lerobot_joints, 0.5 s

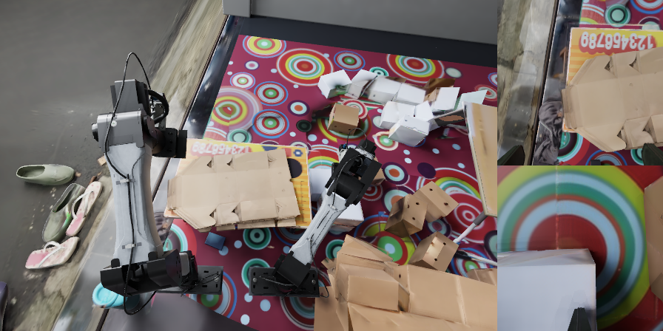R joints -34 149 104 -32 -12 -33, 440 -409 87, 29 5 -96, 0 -100 -5, 0. L joints 13 76 98 -83 5 12, 276 191 506, 48 2 -87, 0 -100 -3, 92. Camera -116 -26 1067, 52 0 -85, 2 -100 2
{"right_j1.pos": -34.5, "right_j2.pos": 148.9, "right_j3.pos": 103.7, "right_j4.pos": -32.4, "right_j5.pos": -11.8, "right_j6.pos": -32.9, "right_grip.pos": 0, "left_j1.pos": 12.6, "left_j2.pos": 76.3, "left_j3.pos": 98.2, "left_j4.pos": -83.1, "left_j5.pos": 5.0, "left_j6.pos": 11.7, "left_grip.pos": 100}

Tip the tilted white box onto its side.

{"right_j1.pos": -40.6, "right_j2.pos": 164.5, "right_j3.pos": 127.8, "right_j4.pos": -45.3, "right_j5.pos": -17.1, "right_j6.pos": -38.3, "right_grip.pos": 0, "left_j1.pos": 12.6, "left_j2.pos": 76.3, "left_j3.pos": 98.2, "left_j4.pos": -83.1, "left_j5.pos": 5.0, "left_j6.pos": 11.7, "left_grip.pos": 100}
